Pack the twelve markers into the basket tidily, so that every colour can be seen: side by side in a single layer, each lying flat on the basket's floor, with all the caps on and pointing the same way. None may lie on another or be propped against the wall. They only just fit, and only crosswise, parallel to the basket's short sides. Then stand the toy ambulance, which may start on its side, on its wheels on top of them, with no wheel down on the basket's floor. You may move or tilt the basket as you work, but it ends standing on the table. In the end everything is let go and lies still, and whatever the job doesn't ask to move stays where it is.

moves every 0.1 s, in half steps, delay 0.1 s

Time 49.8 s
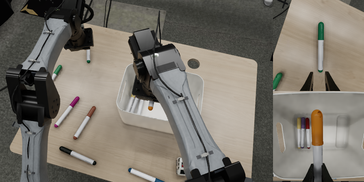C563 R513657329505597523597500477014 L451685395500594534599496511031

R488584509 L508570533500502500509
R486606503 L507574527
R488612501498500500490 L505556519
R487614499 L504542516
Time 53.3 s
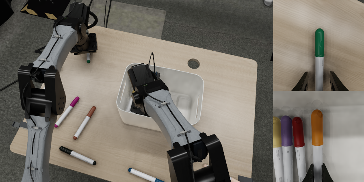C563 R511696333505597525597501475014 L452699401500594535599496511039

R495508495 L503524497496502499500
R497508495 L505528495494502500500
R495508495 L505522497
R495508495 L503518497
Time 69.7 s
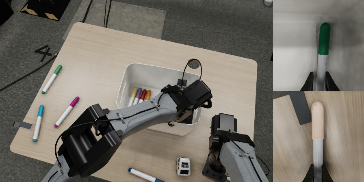C563 R565701280520597489450501413013 L536695327512596525597494477022

R502404533513478495490 L510308522514502480500
R489378546516460496490 L497290521514504480500
R466360556514428497490 L445326518509512487500
R446352565510404500490 L398368513507520494500
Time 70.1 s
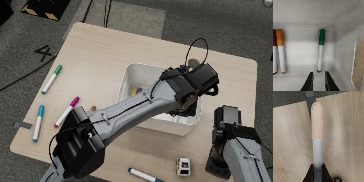C563 R563686285521598494464502407013 L532672328513596526597492478022

R436354574508392500490 L365394505504528501500
R433360577504388501490 L357408498503534505500
R425370580504382499490 L360420494505538503500
R419384588501376498490 L362428491505540503500
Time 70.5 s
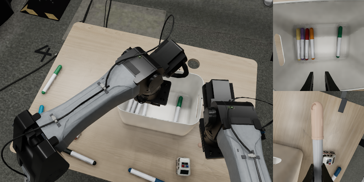C563 R551662297520598508518504402013 L506658329512596524595496470022

R412412592501370496490 L357448490505538503500
R407432597502366493490 L356466493504538501500
R407462591502378493490 L358496492504536501500
R410482586502394493490 L360514492504534501500
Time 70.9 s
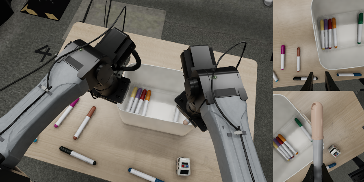C563 R536650314512597520573505432013 L478654327510597522592500461022

R427498570502410493490 L370536493506532500500
R438506559504422493490 L376550498508528500500
R459520535500440494490 L382558498508526500500
R471530517497454497490 L384562498506524500500
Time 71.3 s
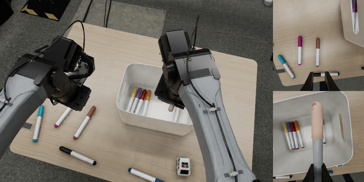C563 R526653324507597523594502466013 L453665326509598520590501457022

R489520507498472499490 L400558502508520498500
R500514500496484499490 L415554505510518498500
R501508498496492499490 L444554508507518496500
R502506500 L467558508505518497500
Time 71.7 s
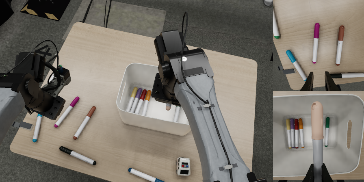C563 R525655325505597522597500475013 L435678325508598520590502456022

R502504500 L491544513503518495500
L503536512501514496500
R503498497 L512518514503512495500
R503496497 L516504513505512495500
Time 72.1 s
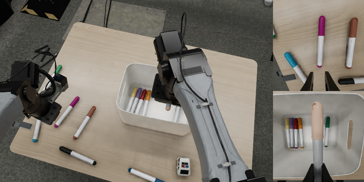C563 R525656325506597522597500475013 L433685325509598520588502452022

R501496498 L514498513505510495500
R501496498 L512496514505510495500
R503496497 L510496514503508497500
R501496498 L512496514503508497500
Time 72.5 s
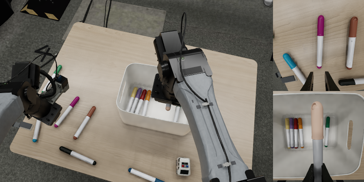C563 R525656325505597522597500475013 L433685325509598520587501451022

R501496498 L510496514503506497500
R503496497 L508496515505506497500
R501496498 L507496513505506497500
R501498498 L507496513503506497500
R501496498 L507496513503506497500
R503496497 L508494515505506497500
R501496498 L508494515505506497500
R503496497 L508494515505506497500
R501496498 L508494515505506497500
R501496498 L508494515505506497500
R501496498 L507496513503506497500
R501496498 L506496509
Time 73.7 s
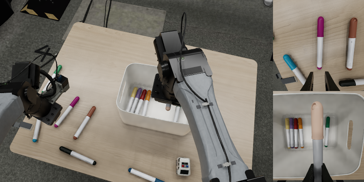C563 R525656325505597522597500475013 L434686325510597520587501450022

R503496497 L504496509
R502496500 L504494509
L504494509
L502494510
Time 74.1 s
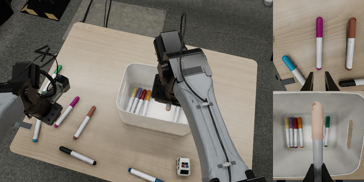C563 R525656325506598521597500476013 L434686325511597520586501449022

L502494510
L504494509
L502494510
L502494510
L502494510
R506528500 L508520515502502500518
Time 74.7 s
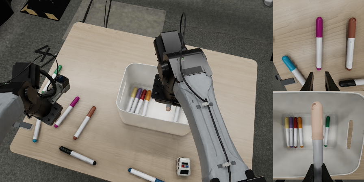C563 R525656325505598521597500477013 L434686325511597520586501449022

R511560501 L512546522502502500518
R519598495494500501490 L514564513498502499509
R528606487492500502490 L512570497493500498500
R526606489 L509556496495498497500
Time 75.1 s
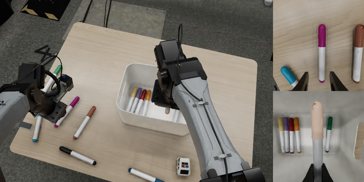C563 R527671327505598520597500477013 L435694330511597523585503448039

R519608487 L509544496
R511598485 L509532494
R508592484 L507528494
R507578486 L506518492
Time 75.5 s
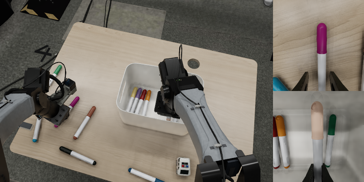C563 R529687327504598522597501477013 L436699330512597523585502447039

R507574486492502500490 L504512493
R506562484492502500490 L504508493
R506552484494502500490 L504506493
R507536486 L504506493
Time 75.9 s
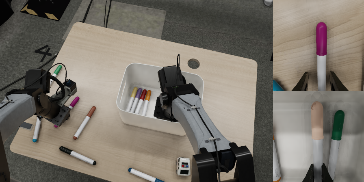C563 R529695327504598521597501478013 L436700330512597522585502447039

R507526486 L504506493
R507522486 L504506493
R507522486 L504506493
R505520488 L504506493
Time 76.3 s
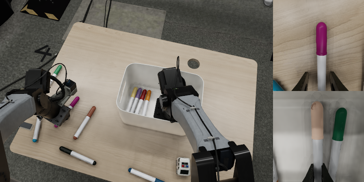C563 R529696327504598521597501478013 L436700330512597522585502448039

R505520488 L503506495
R505520488 L503504497
R507520488
R505520488
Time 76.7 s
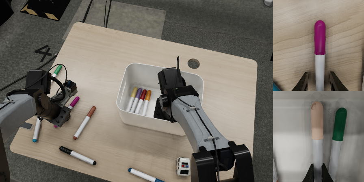C563 R529696326504598521597501478013 L436701330512597521586501448039

R505516488
R504514491
R504512491
R504512491
R504512491
R504512491
R504512491
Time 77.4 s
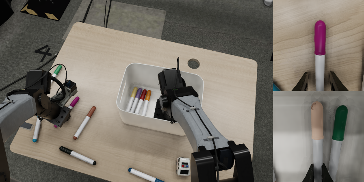C563 R529697326504598520597501477013 L436701330512597521586501449039

R505510495
R503506497
R503506497
R503504497
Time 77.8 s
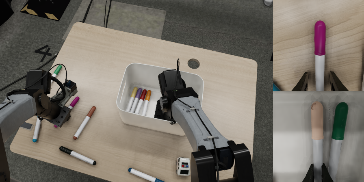C563 R529698325504598520597501477013 L436701330512597522586501449039

R503504497
R501504498
R501504498
R501504498
R501504496
R501504498498500499514 L500500498498500500461
R500504498498500499509 L500502498498500500461
R497466511506500500506 L496502499499500502486
R494426526513500503500 L496500499499500502488
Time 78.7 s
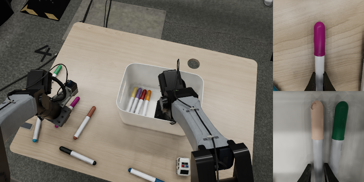C563 R529698325504598519597500477022 L437701330512597522585501448013

R494388526515500502500 L495464514507500502488
R493358529517500504500 L498428532513500501488
R498326517519500503500 L522394530515498500490
R502306510521500503500 L544366534518498500490
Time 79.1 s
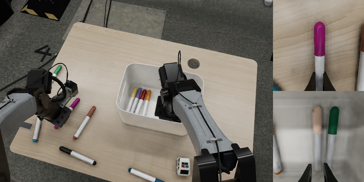C563 R529686325505599516597499477022 L438697329513598518585499447013

R535324475521502501500 L577348526518492500490
R568354442519502501500 L592342520514486499490
R590376416516502500500 L603350518510482500490
R594390405518500500500 L603356518510478498490
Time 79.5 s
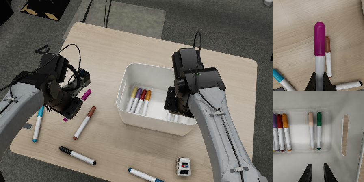C563 R539663318505597522596501473022 L455677328514598517584498445013

R590406397518502498500 L607366517510476498490
R589414393517502496500 L613378515508474498490
R590426391515508494500 L623396513508470498490
R591436393515510492500 L631406513507466496490
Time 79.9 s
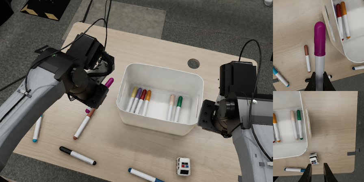C563 R556649301508595529594502466022 L478658327514597517586497449013

R581452402513512493500 L635428512509462494490
R570462410511512493500 L640446515509460494490
R552480427509510494500 L627466512509464496490
R542492438506506492500 L615478515509468496490
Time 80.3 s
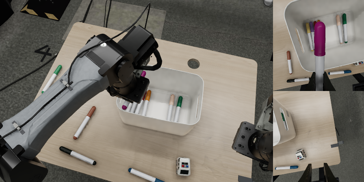C563 R571644286515593533589501454022 L505651326514597519591495458013

R526500456507502494500 L587490518509466496490
R517498471507500494500 L569496520509466494490
R501500489503496497500 L542498518509470496490
R494502500502494500500 L523496519510476498490
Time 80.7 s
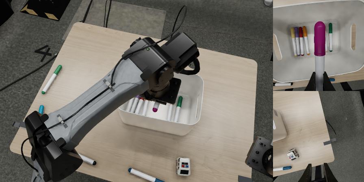C563 R576646280518593532587500451022 L520654325513597520595493469013

R492498502502494500500 L499500519507482502490
R492496502 L483506523505486505490
R494496501 L481502521505490505490
R494496501 L482500519505492505490
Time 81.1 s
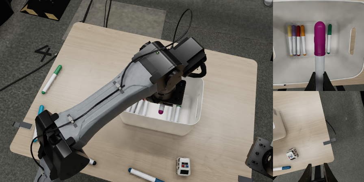C563 R576646280518593532588500452022 L521656325511597520597494475013

R494496501 L484494518507494504490
R494496501 L484494518507494504490
R494496501 L484494518507496504490
R496496501 L486494518507496504490
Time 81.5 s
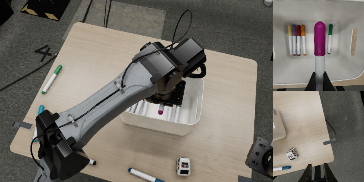C563 R576646280518593532588500452022 L521656325511597520597494475013

R496496501 L485494516507496504490
R496496501 L486494518507496504490
R496496501 L486494518507496502490
R496496499 L486492518507496502490
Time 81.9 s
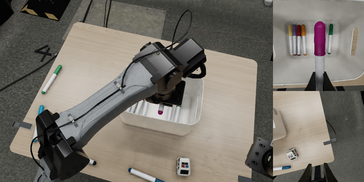C563 R576646281517593532588500453022 L521657325511597520597494475013

R496496501 L485492516507496502490
R496496501 L485490516507496502490
R498496499 L485490516507496502490
R496496501 L485488516507496502490
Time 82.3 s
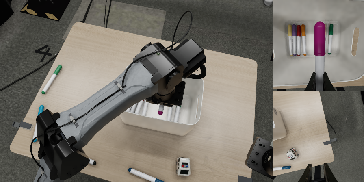C563 R576646281517593532588500453022 L521657325511597520597495475013

R496496499 L485488516507496502490
R498496499 L485488516507496502490
R498496500 L485488516507496502490
R498496500 L485488516507496502490
R498496499 L487488514507496502490
R498496500 L489488513
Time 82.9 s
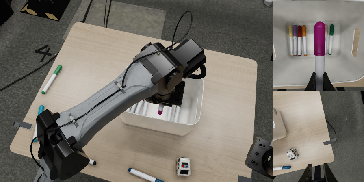C563 R576646281517593532588500453022 L520657326509597522597496476013

R498496499 L492488510
R498496499 L494488508
R498496499 L496488507
R498496500 L496488507
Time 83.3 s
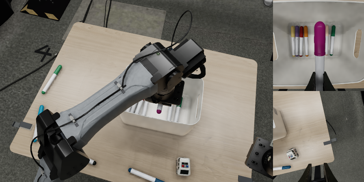C563 R576646281517593533588500453022 L520657326508597522597497476013

R498496500 L496488507
R498496499 L500518510
R498496499 L508548515
R498496499 L508584515
R498494499 L505594513500498498490
R498494499 L503598512
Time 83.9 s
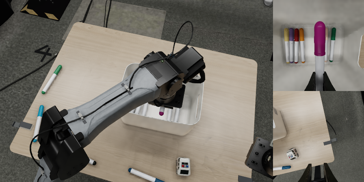C563 R576646281517593533588500453022 L523671329510597523597496476013

R498494499 L502600508
R498494499 L501592504
R498494499 L498592500
R498494499 L495586497495498503490
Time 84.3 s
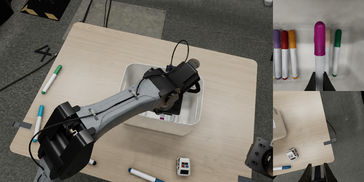C563 R575646281517593533588500453022 L525686330512596525597494477013

R498496500 L493578496495498503490
L495558497
L495542497
L496528499
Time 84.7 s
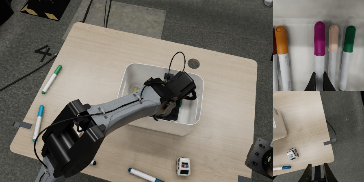C563 R575646280517593533588500453022 L524695330511596524597495477013

L496520499
L496516499
L496514499
L496514499
L498514499
L498514499
L498514499
L498514499
L498514499
L498512499
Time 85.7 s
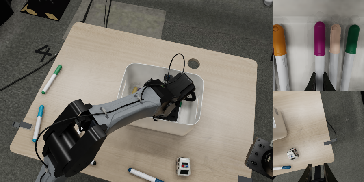C563 R575646281517593533588500453022 L524697330511596524597495477013

L498508499
hold
hold
hold
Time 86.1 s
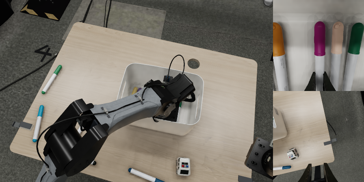C563 R575646281517593533588500453022 L524698330510597523597495477013

L510500500
L522500497
L535498493
L546492493
L549492492
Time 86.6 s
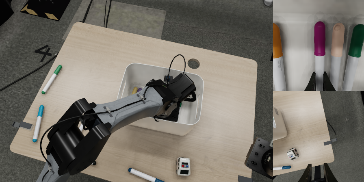C563 R575646281517593533588500453022 L525698330509597523598496479013

L552492487
L550492487
L544492487
L533492490
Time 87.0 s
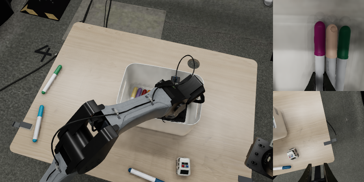C563 R575646281517593533588500453022 L531698329509597523598496479013

L525492492
L519494493
L517494494
L517492494
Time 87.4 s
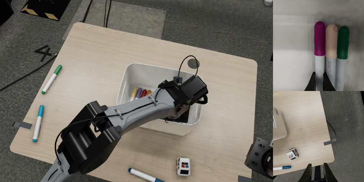C563 R575646281517593533588500453022 L532698329509597523598496480013

L517492494
L517492494
L517492494
L517494494
L517494494
L517494494
L517494494
L517492494
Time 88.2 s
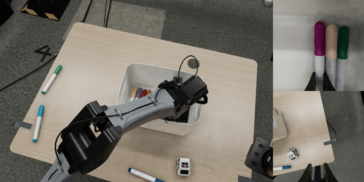C563 R575646281517593533588500453022 L532698329509597523598496480013

L515494494
L509494496
L506494499
L506494499
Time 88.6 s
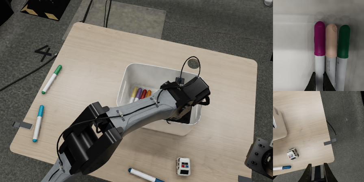C563 R575646281517593533588500453022 L533698328510597523598495479013

L506494499
L506494499
L506494499
L504494499
L502494500
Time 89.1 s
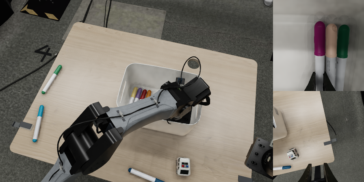C563 R575646281517593533588500453022 L534698328510597523598495478013

L502494501
L502494501
L502494501
L500494500500500500514
L500494500500500500509
L510456506504500493506
L520416514509500485500
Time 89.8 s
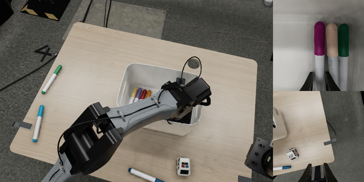C563 R575646281517593533588500453022 L534698328509597523598496478022

L516388513509500485500
L506370509507500488500
L499352502506502492500
L498336500506504492500
